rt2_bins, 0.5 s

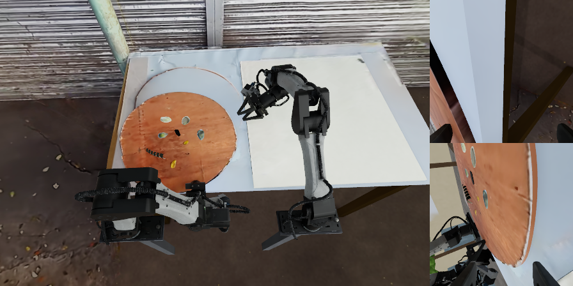R 412 -106 63, -29 82 -49, 8 -49 -87, 50. L 117 85 -16, 68 5 -73, -74 -2 -68, 94. Camera -151 24 860, 48 -1 -88, -4 -100 0

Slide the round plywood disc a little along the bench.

0 127 127 127 128 128 128 119 97 105 127 121 132 131 0
